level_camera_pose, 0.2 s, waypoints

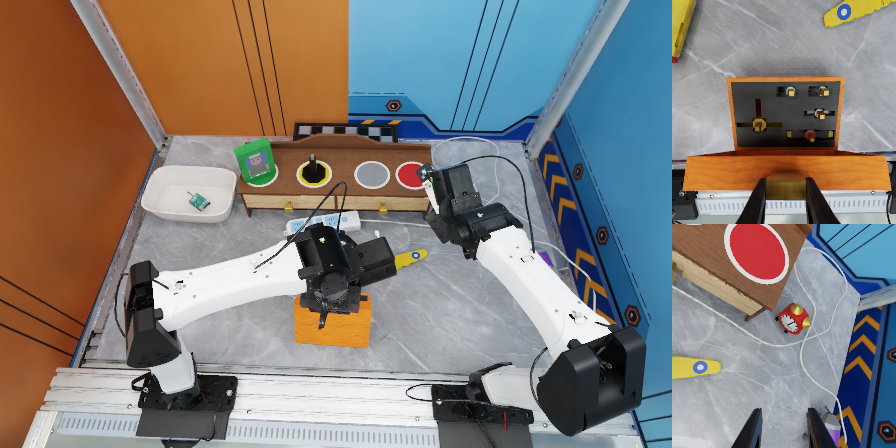R 236 692 473, 22 72 65, 79 -52 32, 31. L -19 716 283, -1 98 19, 99 2 -10, 27. Camera 905, -1 84 54, 100 2 0
R559673368522572565579448532031 L495679321499598519599502490027

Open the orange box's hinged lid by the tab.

R559673368521572566579448532030 L494679305501596529600501492024
